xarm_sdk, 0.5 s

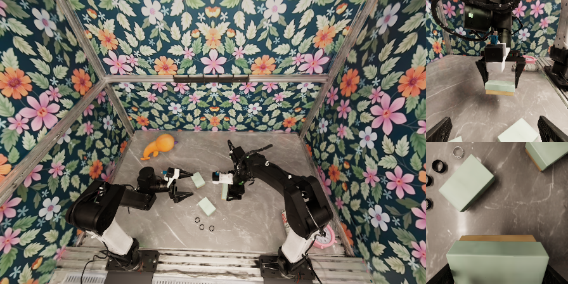R 275 -85 91, -6 40 -91, 100 -4 -8, 82. L 270 87 156, 12 -99 -5, -99 -12 2, 92. Camera -103 -46 853, 67 5 -74, 4 -100 -3
right.set_servo_cartesian([275.2, -84.6, 90.9, -174.8, -23.5, 85.4])
right.set_gripper_position(750)
left.set_servo_cartesian([269.8, 86.7, 155.9, 155.8, -86.7, -59.0])
left.set_gripper_position(845)

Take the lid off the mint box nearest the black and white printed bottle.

right.set_servo_cartesian([272.8, -64.7, 132.2, -175.1, -51.6, 88.0])
right.set_gripper_position(723)
left.set_servo_cartesian([269.8, 86.7, 155.8, 157.5, -86.7, -60.6])
left.set_gripper_position(850)
